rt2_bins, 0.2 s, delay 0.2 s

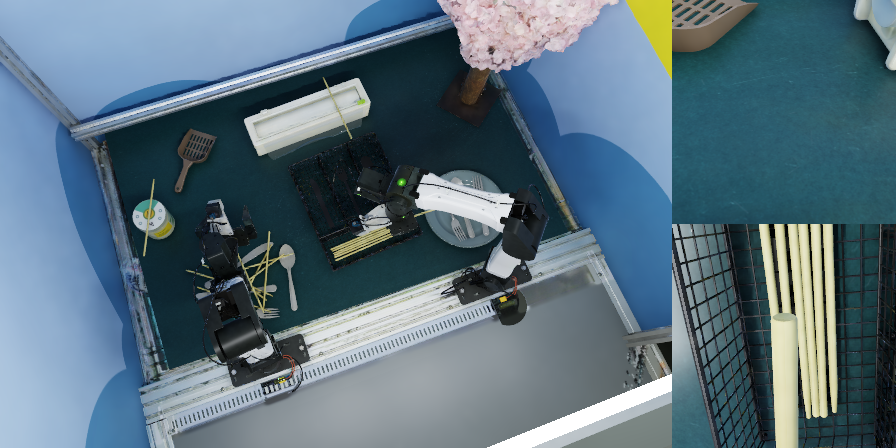R 202 -95 124, 0 0 -100, 100 0 0, 4. L 380 291 72, 90 -20 -39, -17 -98 9, 93. Camera -124 168 1364, 28 -10 -95, -33 -94 0

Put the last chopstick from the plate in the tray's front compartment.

0 126 143 103 128 128 130 255 128 128 128 128 128 128 0
